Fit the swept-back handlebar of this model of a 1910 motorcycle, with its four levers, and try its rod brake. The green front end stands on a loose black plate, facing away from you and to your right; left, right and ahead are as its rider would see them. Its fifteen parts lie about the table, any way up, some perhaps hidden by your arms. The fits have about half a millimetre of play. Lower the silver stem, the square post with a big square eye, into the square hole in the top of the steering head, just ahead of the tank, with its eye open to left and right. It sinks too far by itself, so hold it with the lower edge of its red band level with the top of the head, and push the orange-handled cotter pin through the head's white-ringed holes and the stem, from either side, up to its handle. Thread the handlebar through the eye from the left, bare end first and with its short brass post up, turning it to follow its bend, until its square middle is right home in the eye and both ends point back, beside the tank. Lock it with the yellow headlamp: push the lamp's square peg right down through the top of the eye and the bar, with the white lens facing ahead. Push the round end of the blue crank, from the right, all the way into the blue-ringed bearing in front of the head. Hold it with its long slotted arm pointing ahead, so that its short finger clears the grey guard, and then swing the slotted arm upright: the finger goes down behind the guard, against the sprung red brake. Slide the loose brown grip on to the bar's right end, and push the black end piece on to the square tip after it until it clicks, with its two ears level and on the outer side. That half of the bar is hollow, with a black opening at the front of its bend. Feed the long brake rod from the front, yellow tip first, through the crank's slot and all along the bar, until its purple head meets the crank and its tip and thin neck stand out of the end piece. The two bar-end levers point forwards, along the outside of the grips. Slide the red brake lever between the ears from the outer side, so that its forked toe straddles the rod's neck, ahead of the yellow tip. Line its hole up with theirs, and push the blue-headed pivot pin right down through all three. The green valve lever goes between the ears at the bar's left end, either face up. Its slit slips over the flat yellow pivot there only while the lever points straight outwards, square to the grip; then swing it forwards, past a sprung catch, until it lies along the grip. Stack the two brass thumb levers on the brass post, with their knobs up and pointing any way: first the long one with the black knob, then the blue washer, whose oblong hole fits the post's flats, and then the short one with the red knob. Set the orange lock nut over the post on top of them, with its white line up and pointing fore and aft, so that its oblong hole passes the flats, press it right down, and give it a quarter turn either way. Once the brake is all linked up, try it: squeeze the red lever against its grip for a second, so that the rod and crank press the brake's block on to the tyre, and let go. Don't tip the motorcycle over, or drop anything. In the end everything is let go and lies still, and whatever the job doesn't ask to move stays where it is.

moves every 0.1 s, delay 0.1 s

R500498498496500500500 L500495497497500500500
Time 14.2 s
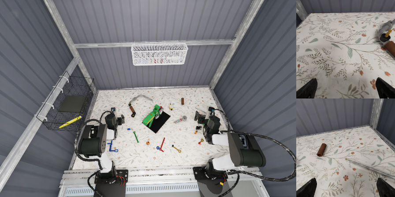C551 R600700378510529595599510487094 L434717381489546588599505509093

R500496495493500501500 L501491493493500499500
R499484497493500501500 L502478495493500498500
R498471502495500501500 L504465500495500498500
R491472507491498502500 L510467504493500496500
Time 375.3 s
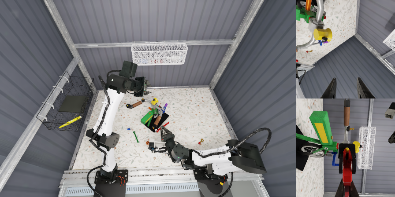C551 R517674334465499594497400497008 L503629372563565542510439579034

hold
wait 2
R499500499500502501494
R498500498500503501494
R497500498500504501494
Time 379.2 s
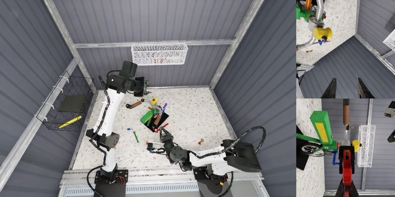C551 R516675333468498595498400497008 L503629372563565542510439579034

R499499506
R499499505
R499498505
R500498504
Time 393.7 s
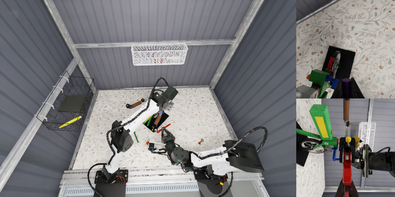C551 R519675332471497596497400496008 L528673372521581555588510453015

L502502502
L502501502
L502501502
L502501502
L502501502
L502501502
R498500501502500500494 L502501502
R497499503503499501494 L502501501
R495499503 L502501501
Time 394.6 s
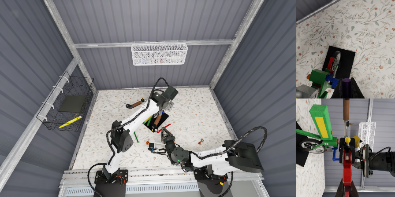C551 R518675333471496596498400496008 L528673372521581555588510453014

R496498504 L502501501
R494498503 L502501501
R493498504 L502501501
R491498505 L502501501
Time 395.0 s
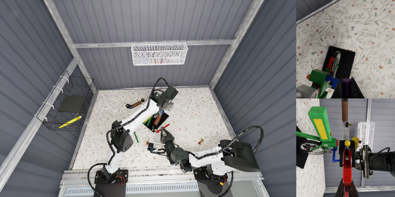C551 R518675333471495596500400495008 L528673372521581555588510453014

R490498506 L502501501
R491498506 L501501501
R493497505 L501501501
R495498504501500497494 L501501501
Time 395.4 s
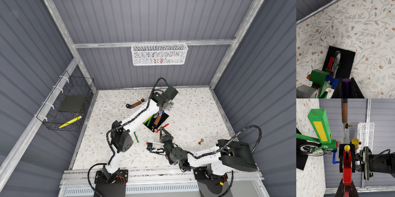C551 R516675333471495596500400495008 L528673372521581555587510453014

R495498504501500497494 L501501501
R495498504 L501501501
R496498503
R497498503 L501501501
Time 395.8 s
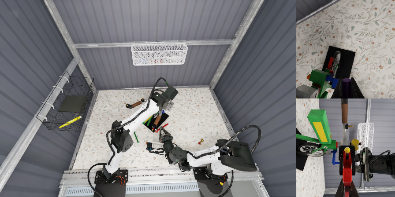C551 R516675334471495596499400494008 L528673372521581555587510453014

R498498502
R499499501
hold
hold
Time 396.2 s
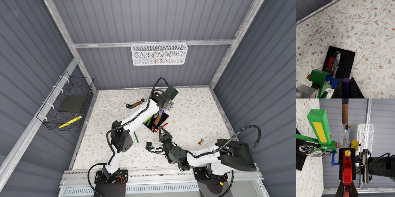C551 R515675334471495596497400494008 L528673372521581555587510452014

hold
hold
L500500500500500499518
L500500500500500499518
L499500501500500500511
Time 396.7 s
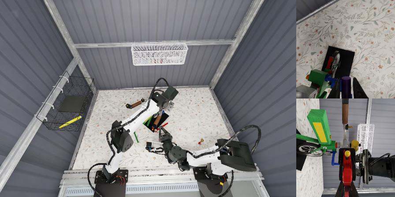C551 R515675334471495596497400494008 L529674371522581554587509451031

L496500503
L495490495500500499500
L495481485498501498500
L492469481497503492500
L488456481497503486500
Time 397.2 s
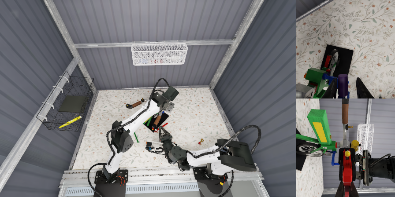C551 R515675334471495596497400494008 L529674369523583551586508450032

L481446482498502480500
L474443484498501477500
L465454487496496478500
L463464491495492479500
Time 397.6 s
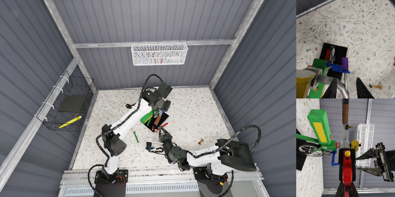C551 R515675334471495596497400494008 L521660364537579549586492449032

L471476493495492483500
L471488494494489486500
L468496496493485487500
L472499497494486490500
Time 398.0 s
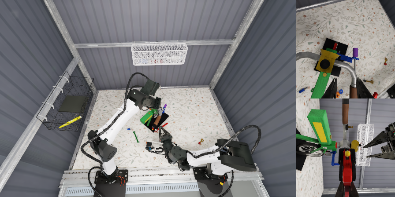C551 R515675334471495596497400494008 L511658362540579546589478460032

L470501498493483491500
L470504498493481491500
L476504498494484492500
L473507497493482493500
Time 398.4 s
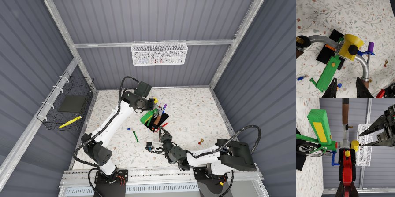C551 R515675334471495596497400494008 L501662361535582545593472478032

L472508496493481493500
L477506495495484494500
L474507494494482494500
L471509493493480493500
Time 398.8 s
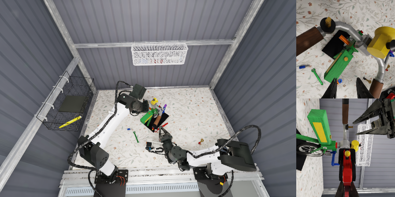C551 R515675334471495596497400494008 L494667360531585542595468495032

L475507495495483494500
L473509493494481494500
L473512490493480494500
L478509491495483495500
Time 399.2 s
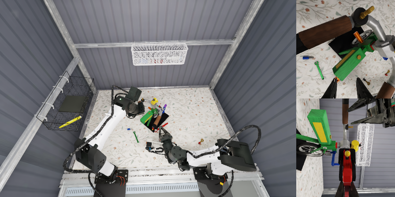C551 R515675334471495596497400494008 L486673357526588540593466514032

L475511490494481495500
L473513488493480495500
L477511490495483496500
L475513488494481496500
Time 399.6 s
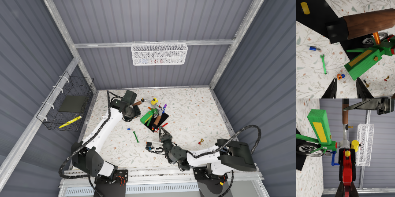C551 R515675334471495596497400494008 L478678354521591536588466533032

L475515485493479496500
L471521482490475495500
L471522483490474494500
L476522487489474494500
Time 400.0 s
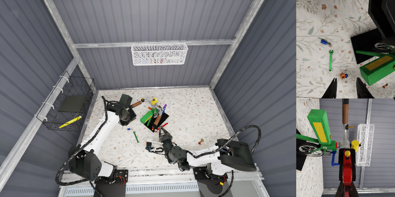C551 R515675334471495596497400494008 L470684350516593532579468553032

L480522491489474493500
L484522498489474492500
L486524502487473491500
L488527505486474491500
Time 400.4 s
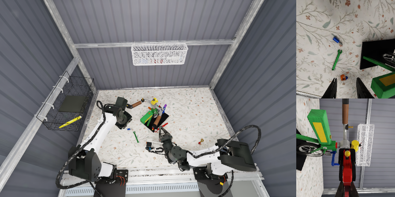C551 R515675334471495596497400494008 L464690349515596526561471573032

L490528506485474491500
L490528506486474491500
L490527505486474491500
L490527504486474492500
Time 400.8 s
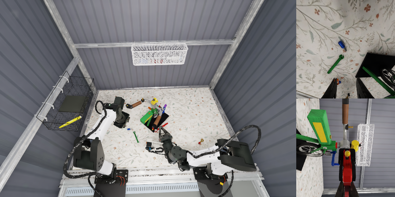C551 R515675334471495596497400494008 L460699353517597517540478589032

L491527503485474492500
L493526502485476492500
L494524501486477493500
L496519503489480494500
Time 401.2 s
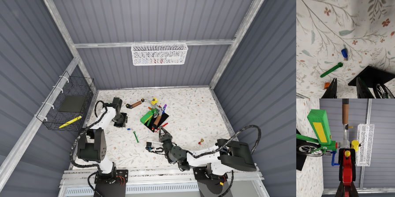C551 R515675334471495596497400494008 L457708356520598508518489598032

L499515504492483495500
L500510503494487495500
L501509501495491496500
L501508498495493497500
